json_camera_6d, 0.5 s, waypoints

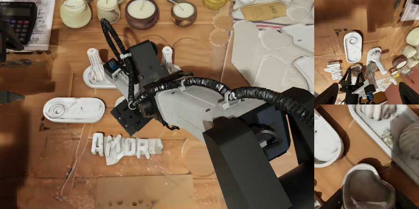R -54 10 677, -33 12 93, 70 -64 33, 74. L -257 -59 534, 27 12 96, -8 -99 15, 91. Camera 625, 0 -46 -89
{"right": {"position": [-0.054, 0.010, 0.677], "rotation": [-0.635, -0.761, -0.129, 0.696, -0.637, 0.331], "gripper": 0.074}, "left": {"position": [-0.257, -0.059, 0.534], "rotation": [-0.960, 0.120, 0.255, -0.084, -0.986, 0.146], "gripper": 0.091}}

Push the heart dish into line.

{"right": {"position": [-0.055, 0.010, 0.677], "rotation": [-0.631, -0.764, -0.131, 0.697, -0.633, 0.337], "gripper": 0.092}, "left": {"position": [-0.256, -0.058, 0.534], "rotation": [-0.959, 0.119, 0.256, -0.083, -0.985, 0.149], "gripper": 0.091}}
